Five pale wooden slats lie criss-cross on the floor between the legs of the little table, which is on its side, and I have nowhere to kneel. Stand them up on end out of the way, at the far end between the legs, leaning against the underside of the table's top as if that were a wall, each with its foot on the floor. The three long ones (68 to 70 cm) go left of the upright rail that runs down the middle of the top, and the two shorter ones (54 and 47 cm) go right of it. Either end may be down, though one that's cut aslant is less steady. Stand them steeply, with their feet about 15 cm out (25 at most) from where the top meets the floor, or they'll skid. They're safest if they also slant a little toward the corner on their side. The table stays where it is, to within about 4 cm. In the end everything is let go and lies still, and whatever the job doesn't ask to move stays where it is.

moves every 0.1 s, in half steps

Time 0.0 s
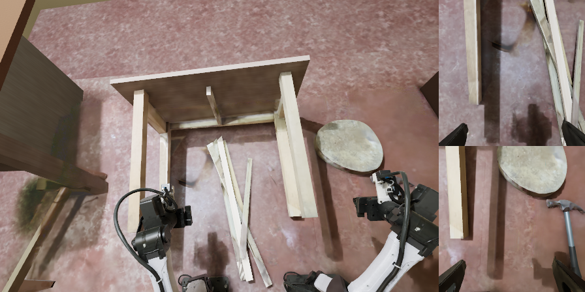C566 R598714286499587548600499504092 L433717281498589545600499506092

L516512504498502500495
L533524507496502500495
L553538513494504499492
L561542514496502502494
L553538511496498502500
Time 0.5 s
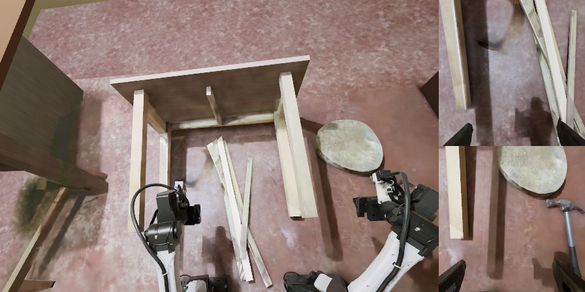C566 R598714286499587548600499504092 L443724283502591541600498499082

L553536509496496502494
L555536512498496502494
L561544514496496502500
L537534510496494502500
L539536512496494502494
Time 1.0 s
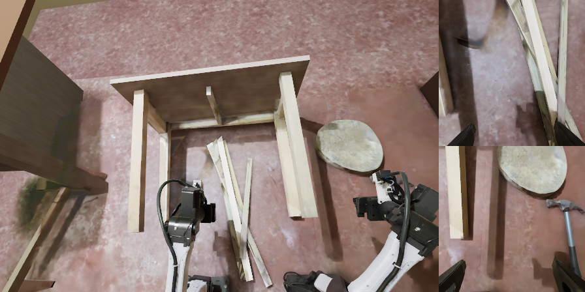C566 R598714286499587548600499504092 L454731285503593538600499496076

L547540515496496502494
L563550516494500501500
L541538512494496501500
L539538512496496502495
L547540515498496502495
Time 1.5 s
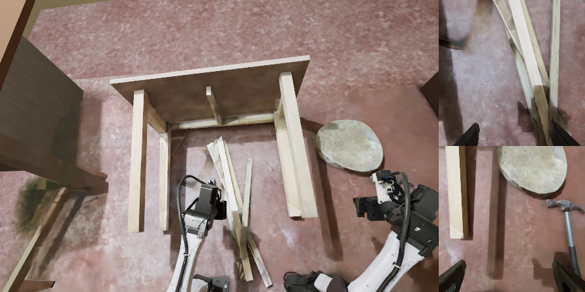C566 R598714286499587548600499504092 L466740288503594535600499494067

L561552516494500503500
L541542510494498503500
L541540512496496504494
L547542515498498502494
L561554516494500503500
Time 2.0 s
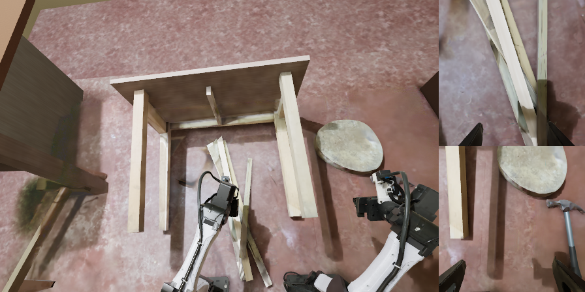C566 R598714286499587548600499504092 L477749291504595530600499490061

L539544508494498503500
L539542510496498504494
L547542515498498502494
L559558516496500502500
L541544512
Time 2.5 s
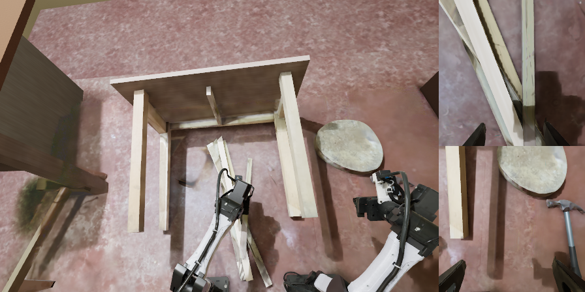C566 R598714286499587548600499504092 L487758293504597526599500488055

L529540509500498502494
L525538509500498502494
L526548505
L520550502
L514538501
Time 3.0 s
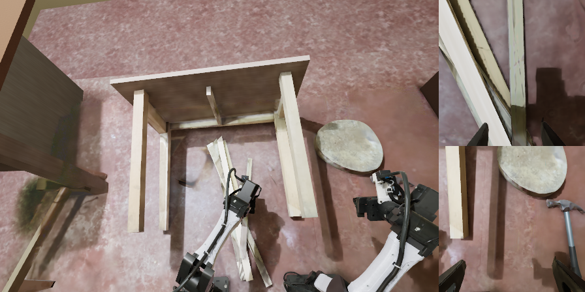C566 R598714286499587548600499504092 L493767294504597524599499487049

L508530501500498502495
L504526500500498502495
L502528500
L504528500
L504528498
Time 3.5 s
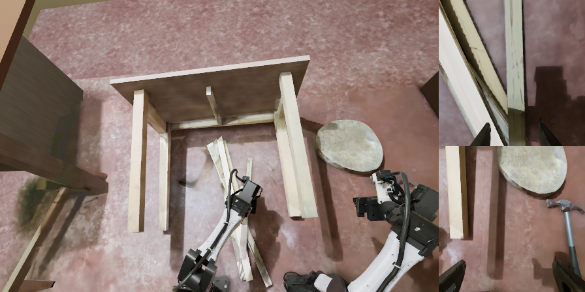C566 R598714286499587548600499504092 L494770295504597524599499487045

L504526498
L502522498
L502516498
L502512498
L502510498
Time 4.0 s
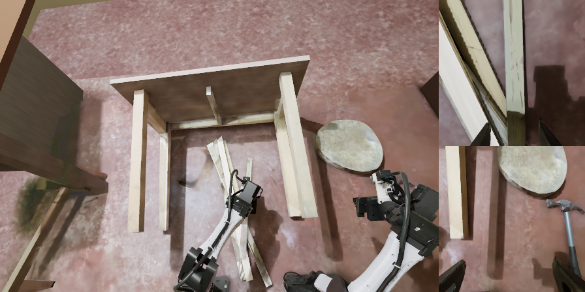C566 R598714286499587548600499504092 L494773295504597524599499487045

L502508498
L502508498
L500506500
L498504500
hold
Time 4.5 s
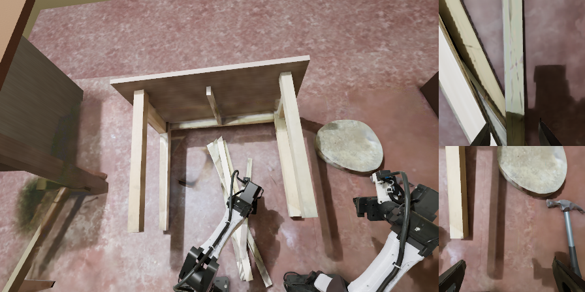C566 R598714286499587548600499504092 L494774294503597524599500488045

hold
hold
hold
L502518504
L501530506
L500538502498502502500
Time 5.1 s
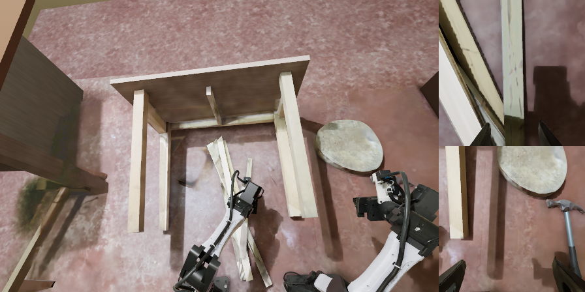C566 R598714286499587548600499504092 L495776296503597525599500488045

L498534500
L498526502
L498520502
L498518500
L496518500
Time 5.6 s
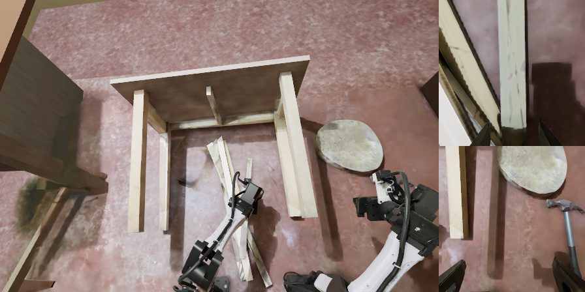C566 R598714286499587548600499504092 L495782296503597525599500488045

L496518500
L496518500
L496512500
L498506500
hold
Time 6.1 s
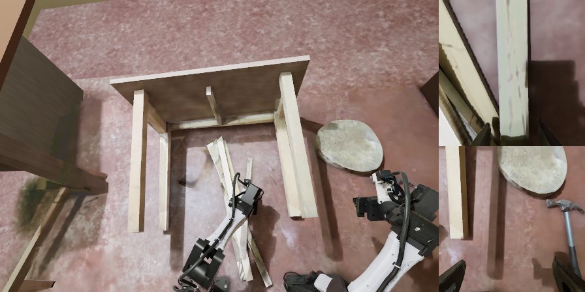C566 R598714286499587548600499504092 L495785295503597524599500488045

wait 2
L498500502500502502460
L498500502500502502460
L498500502500502500473
L498500502500502500473
L498500502500502500473
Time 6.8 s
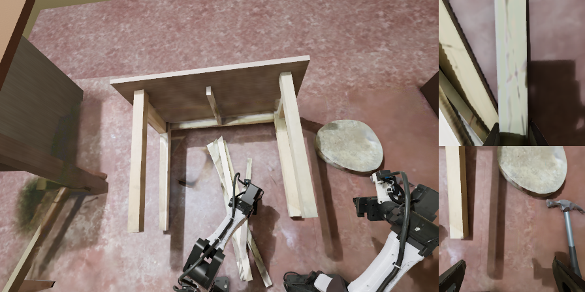C566 R598714286499587548600499504092 L495785295502597524599501488028

L500490502
L500480500
L500460502
L502438504504500498490
L505428507508500497490
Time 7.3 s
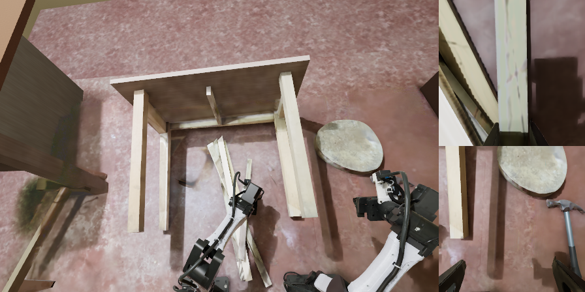C566 R598714286499587548600499504092 L494783294500598521599503487027

L507422511515498493490
L511430515517498492490
L511440515515498493490
L509454511511498495490
L509458509509498495490
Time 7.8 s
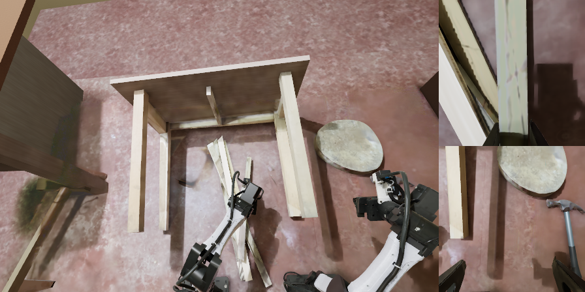C566 R598714286499587548600499504092 L493778295500597524599503487027

L509460509509500495490
L511460509509500493490
L509464509509500495490
L506476505506500497490
L502490502
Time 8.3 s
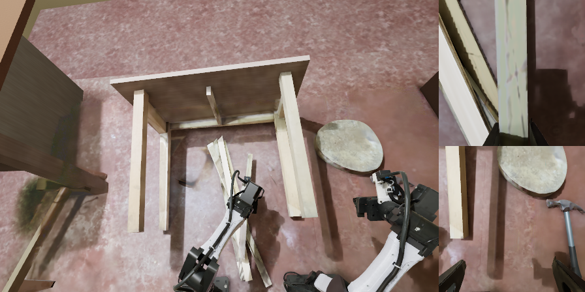C566 R598714286499587548600499504092 L495773296503596528599501487027

hold
hold
hold
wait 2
L502482504506498499490
L503464508512498497490
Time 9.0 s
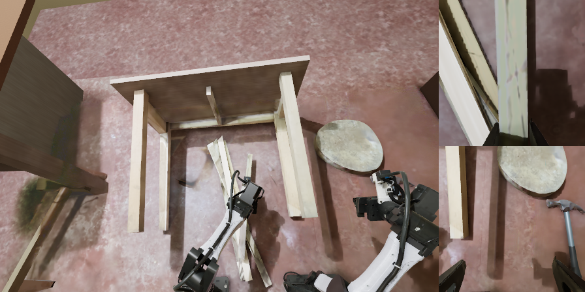C566 R598714286499587548600499504092 L494773296502596528599501487027

L507440529524496496490
L511424549535496495490
L517420574545494495490
L517422586549492495490
L517428590548492499490
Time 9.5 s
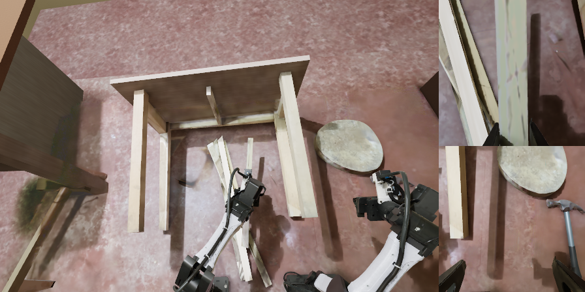C566 R598714286499587548600499504092 L498759308506585552599500490027

L515434592548492501490
L513442590546492503490
L510458583542494506490
L505482567529496509490
L507492567525496511490
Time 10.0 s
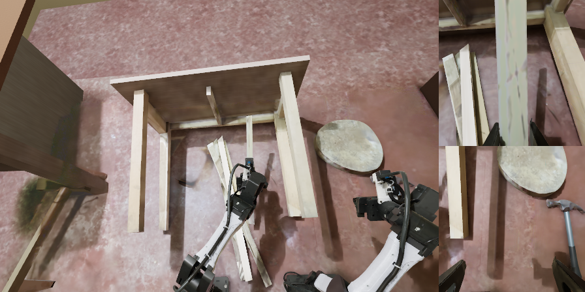C566 R598714286499587548600499504092 L501745324505564577600498495027

L509488573529496509490
L507488567525496509490
L505490569527496511490
L506488577531494509490
L503496569525494511490
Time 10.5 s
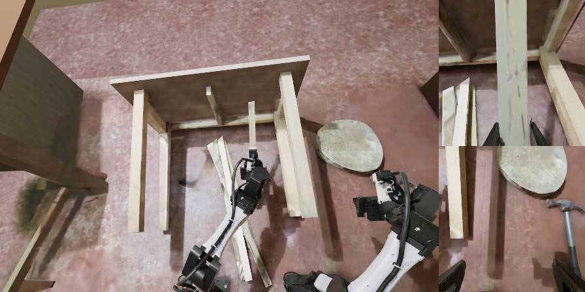C566 R598714286499587548600499504092 L505737337504543590600498496027

L501500568523494512490
L502494579529494511490
L499496572525494511490
L494504574525494513490
L496502582529494513490
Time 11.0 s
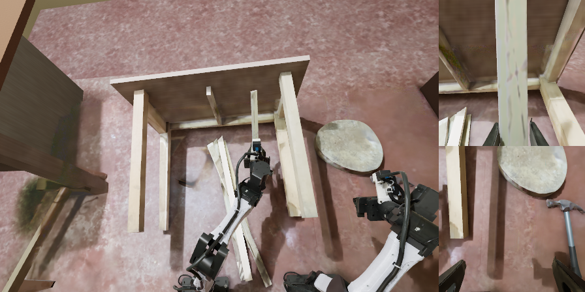C566 R598714286499587548600499504092 L509731350501521598600499499027

L496506574523494512490
L496514576521494514490
L497506584527494513490
L496508578525494511490
L496524582521494514490
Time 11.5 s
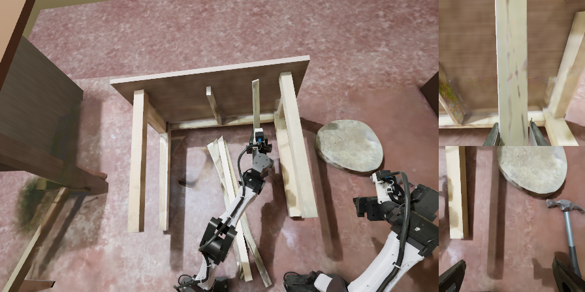C566 R598714286499587548600499504092 L511725365498499600600500502027

L497528584521494514490
L498530582519496512490
L495536566513496511490
L494540556507498511490
L495540548505500509490
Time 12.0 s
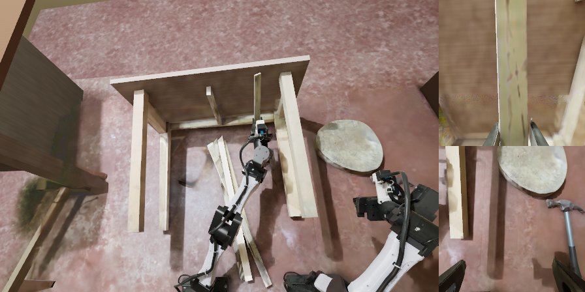C566 R598714286499587548600499504092 L511726377494487599600502506027

L496544544503500508490
L494550540501500508490
L494552536499502508490
L495550532497502508490
L495550530495502508490
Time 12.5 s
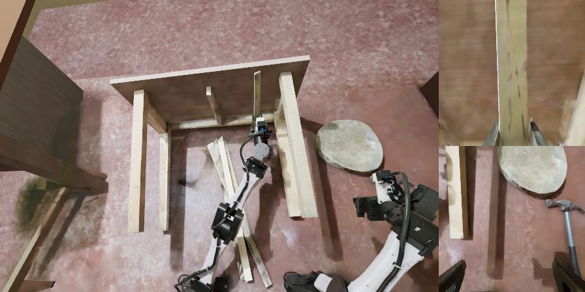C566 R598714286499587548600499504092 L511727381493484598600502507027

L495550530495504508490
L495556530493504507490
L495556526493504507490
L496552522495504508490
L498548518495504508490
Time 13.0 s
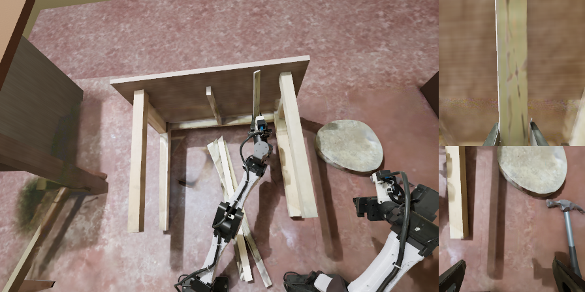C566 R598714286499587548600499504092 L511729383493484598600502508027

L498544518495504508490
L498544518495504508490
L498546516495504508490
L497544514495504506490
L499528508498504504490
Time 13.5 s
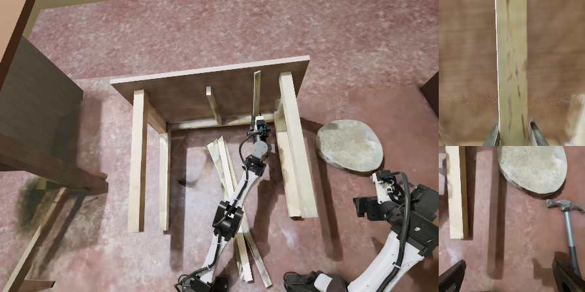C566 R598714286499587548600499504092 L511731385494485599600504506027

L502522504
L502522504
L502522502
L500520502
L500522502
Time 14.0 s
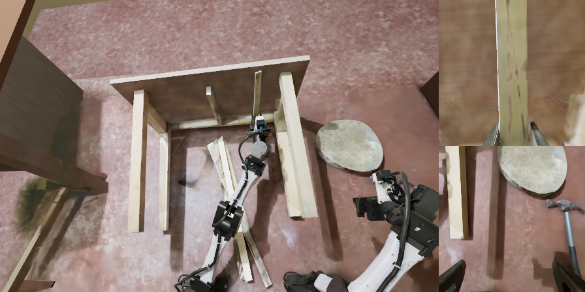C566 R598714286499587548600499504092 L511731385496484599600505505027

L500522502
L500520502
L500520502496498502524
L500520502496498502524
L498518502496498502520
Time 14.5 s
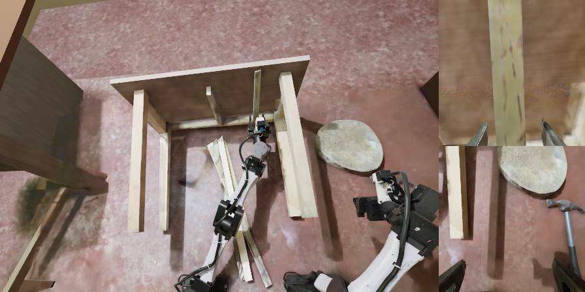C566 R598714286499587548600499504092 L511738386496488599600507505050

L496484498
L495448493507498495500
L495444493509498495500
L497448472503498494500
L497452451497498494500
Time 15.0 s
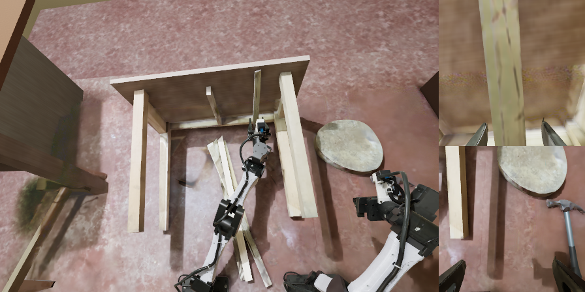C566 R598714286499587548600499504092 L510742385496493600599509505051

L495456427491498493500
L497454413489498489500
L507458412489498489500
L509470410485498486500
L501486410479496488500
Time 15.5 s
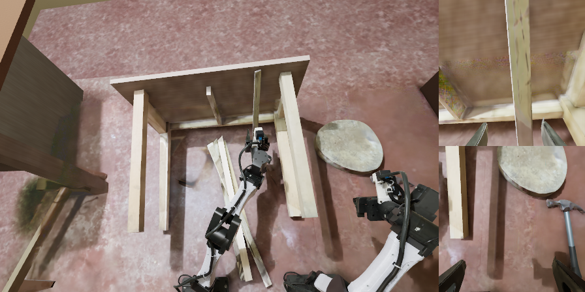C566 R598714286499587548600499504092 L508742369494507600599510505051

L493492407477494488500
L495482431487494487500
L493480431489494487500
L490492423483494488500
L487498410477494488500
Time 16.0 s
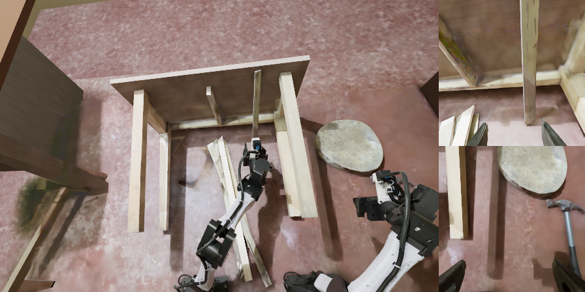C566 R598714286499587548600499504092 L504746354490526596599511507051

L497482435487496487500
L494478437489494485500
L489492429483494486500
L485504414477494488500
L487498412477492486500
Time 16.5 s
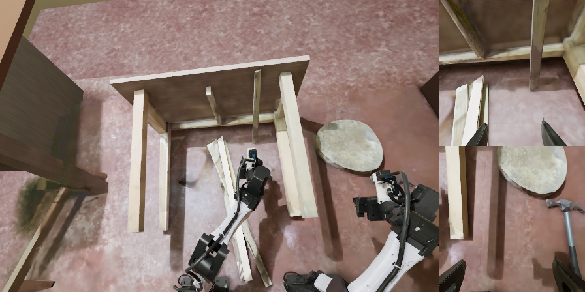C566 R598714286499587548600499504092 L500748339488544589599510508051

L487496412478492484500
L489498414480492482500
L490502417478494482500
L493508415476494481500
L494510417476496481500
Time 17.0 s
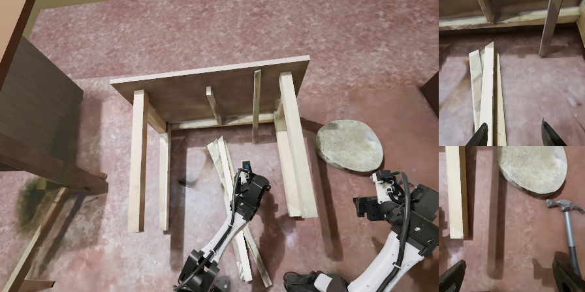C566 R598714286499588548600499504092 L493751322485562577599510512051

L494512417476496481500
L495516415474496481500
L494516417474496483500
L496520417472494483500
L494522417472494483500
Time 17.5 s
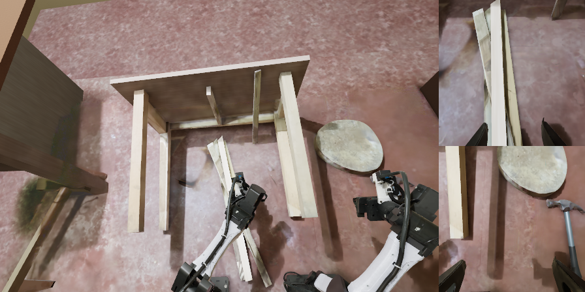C566 R598714286499588548600499504092 L488755305485578561599508514051

L496524419472496483500
L494526419472496483500
L494530417470496483500
L492530421469494485500
L495536433471494485500
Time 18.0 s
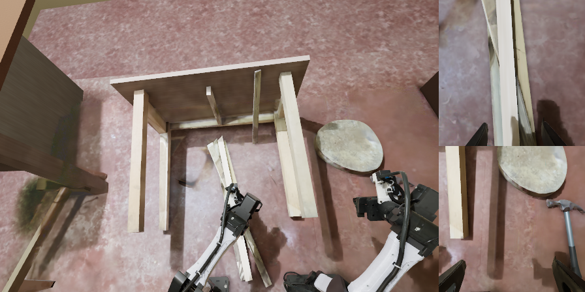C566 R598714286499588548600499504092 L484761289488590542599506515051

L498536445475496485500
L497536451479496488500
L494530459481496490500
L497520470487496493500
L498518478491496493500
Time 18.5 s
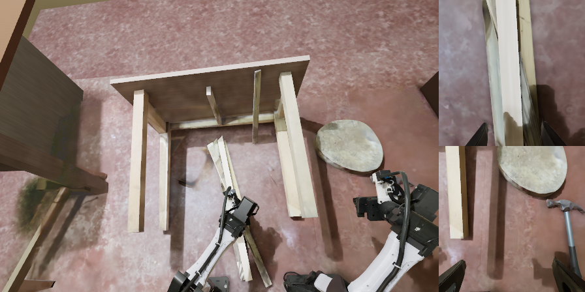C566 R598714286499588548600499504092 L484767282492595531599503516051

L498520484490496495500
L497520486490496495500
L497520488492496495500
L499524486492498497500
L499526488492498497500
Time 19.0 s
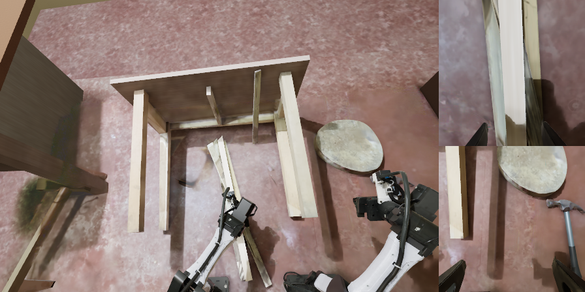C566 R598714286499588548600499504092 L483770279494596526599502516051

L501522494494498497500
L500518496494498497500
L502516496
L502514496
L502514496
